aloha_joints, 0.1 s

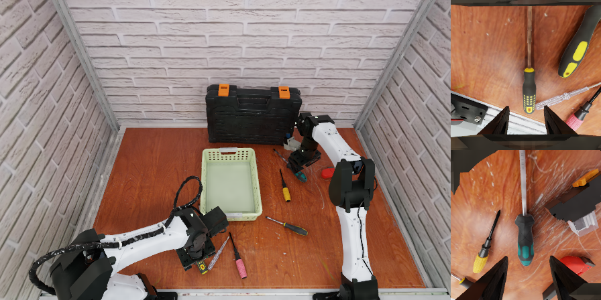R joints 3 140 129 -80 0 -24, 468 -243 53, -2 0 -100, 53 -85 0, 61. L joints -53 76 45 -59 -1 -82, 121 150 49, -1 2 -100, 49 -87 -2, 53. Camera -129 64 891, 64 0 -77, -1 -100 0
[-0.923, 1.334, 0.785, -1.025, -0.011, -1.439, 0.58, 0.056, 2.437, 2.257, -1.397, 0.008, -0.423, 0.67]

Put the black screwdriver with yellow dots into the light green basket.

[-0.913, 1.347, 0.776, -0.999, -0.010, -1.428, 0.58, 0.057, 2.432, 2.256, -1.394, 0.011, -0.419, 0.66]
